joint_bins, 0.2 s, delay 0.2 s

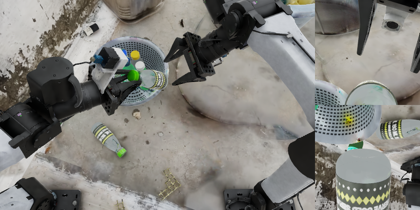R joints 24 102 101 -73 -43 96, 297 -51 254, -8 71 -70, -92 -32 -21, 62. L joints -37 62 45 -2 18 7, 264 45 271, 53 -79 -30, -83 -55 -3, 29. Camera -19 -6 742, 41 -1 -91, -1 -100 1

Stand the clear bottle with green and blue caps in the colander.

120 125 132 116 137 104 164 144 141 155 95 137 149 64
